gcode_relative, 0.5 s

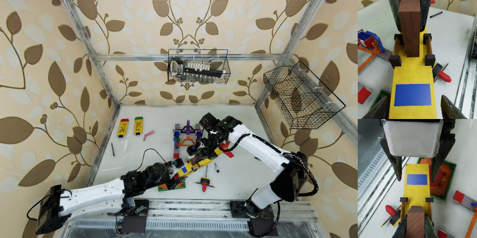R 169 -28 220, -30 56 -78, 88 48 0, 16. L 132 37 162, 40 -76 -51, -88 -47 0, 61. Camera -124 31 871, 64 3 -77, 2 -100 -2

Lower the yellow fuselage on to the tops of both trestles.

T1 G91 G1 X0.1 Y0.7 Z-0.4 A0.0 B0.0 C0.0 S0.0
T2 G91 G1 X4.3 Y-7.7 Z-10.2 A0.7 B0.3 C-0.2 S61.1
